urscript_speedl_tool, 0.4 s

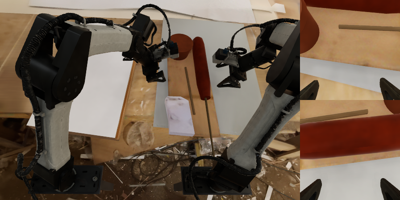R 296 557 420, -55 83 11, 13 -4 99, 93. L 58 548 436, 59 80 12, 14 5 -99, 94. Camera 597, 2 88 48, 100 -2 0

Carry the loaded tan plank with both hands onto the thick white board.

speedl(in_tool([0.000, 0.000, 0.000, 0.00, 0.00, 0.00]), a=5) # right
rq_move(1) # right
speedl(in_tool([-0.003, -0.004, -0.005, 0.00, -0.01, -0.03]), a=5) # left
rq_move(1) # left
